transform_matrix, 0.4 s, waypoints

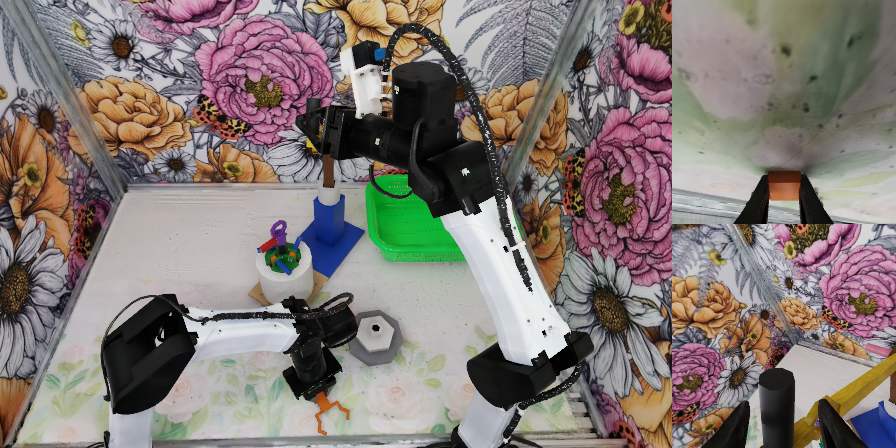R 359 -30 517, 63 75 -19, 63 -64 -44, 50. L 131 -24 15, -22 -14 -96, 52 -85 1, 21. Camera -145 -50 876, 65 -1 -76, -2 -100 0
right matrix: 0.452 0.629 0.632 0.359 -0.153 -0.644 0.750 -0.030 0.879 -0.435 -0.195 0.517; gripper: 0.050
left matrix: 0.824 0.521 -0.222 0.131 0.501 -0.854 -0.142 -0.024 -0.264 0.006 -0.965 0.015; gripper: 0.021

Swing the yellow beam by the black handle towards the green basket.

right matrix: 0.435 0.638 0.636 0.362 -0.161 -0.640 0.752 -0.027 0.886 -0.429 -0.176 0.526
left matrix: 0.825 0.521 -0.221 0.131 0.501 -0.854 -0.141 -0.024 -0.262 0.006 -0.965 0.015; gripper: 0.000
